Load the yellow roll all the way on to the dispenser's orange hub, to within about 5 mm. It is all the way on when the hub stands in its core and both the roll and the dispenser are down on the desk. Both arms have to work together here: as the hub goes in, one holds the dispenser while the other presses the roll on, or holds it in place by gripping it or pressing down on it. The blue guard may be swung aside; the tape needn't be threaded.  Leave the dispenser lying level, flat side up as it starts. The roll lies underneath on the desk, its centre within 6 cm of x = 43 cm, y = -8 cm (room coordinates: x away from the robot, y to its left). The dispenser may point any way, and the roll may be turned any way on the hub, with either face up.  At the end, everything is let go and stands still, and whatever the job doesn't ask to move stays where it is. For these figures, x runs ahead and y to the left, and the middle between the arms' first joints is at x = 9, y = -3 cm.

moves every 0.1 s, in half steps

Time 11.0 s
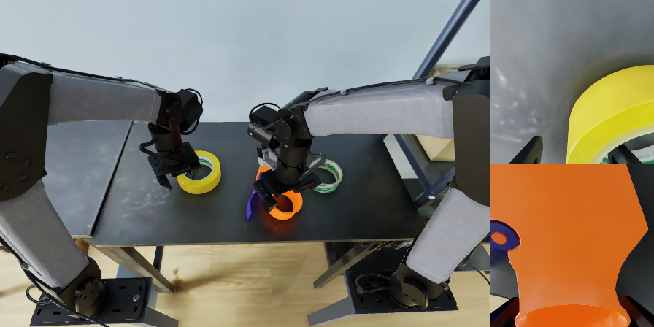C553 R526632321501599487588505547083 L462636340499600497586502551048

R496494511500502502460 L504504511504500499460
R494492511500502502460 L504504511504500499462
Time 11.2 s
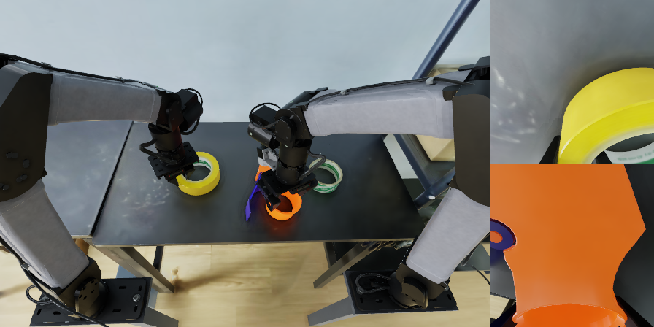C553 R526632321501599487588506547075 L462636340499600498586502551022

R496494511500502502460 L502504509502500500478
R496492511500502502460 L502504509502500500479
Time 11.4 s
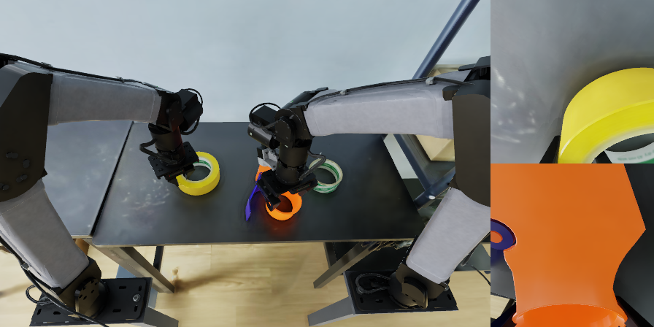C553 R526632322501599487588506547075 L462636340499600498586502551022

R496492511 L502504509502500500479
R496474511 L502504509
R496454511 L502504509
R496426511499516504490 L502504509
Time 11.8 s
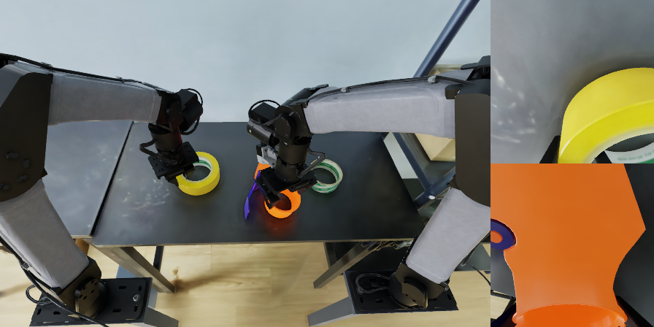C553 R525630323500599487588506547075 L462636340499600498586502551022

R502404509497530504490 L502504509
R508414501495532503490 L502504509
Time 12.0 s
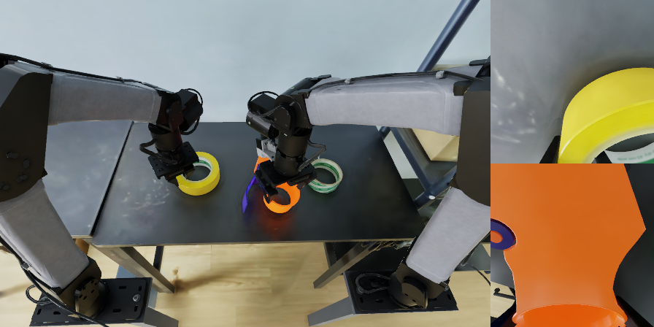C553 R524625324499599487590507542075 L462636340499600498586502551022

R518408513495538505490 L512492510
R526404525495542505490 L520480514
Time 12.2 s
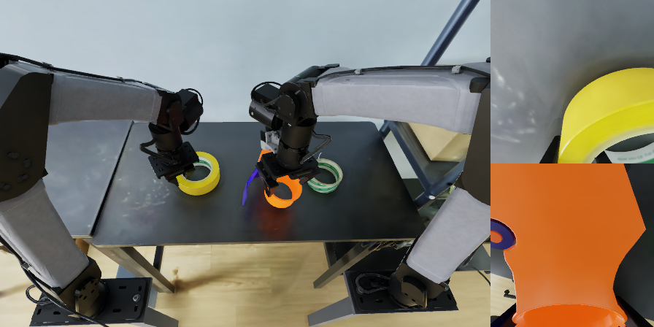C553 R524622325498599487592507538075 L462636340499600497586502552022

R527410529497540506490 L522476514
R535426543497542506490 L538470515
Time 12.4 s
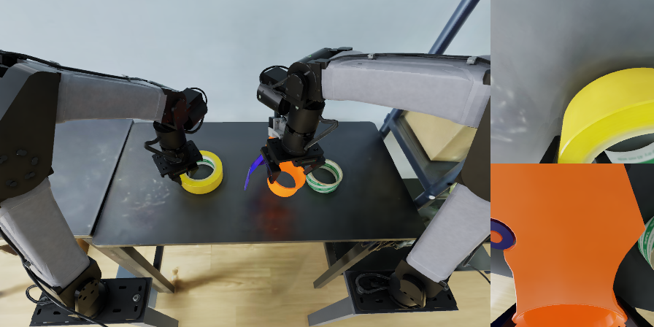C553 R526616330494599487596509526075 L465636341499600497586502551022

R542446548495542505490 L552464518
R541456552495540505490 L556462518
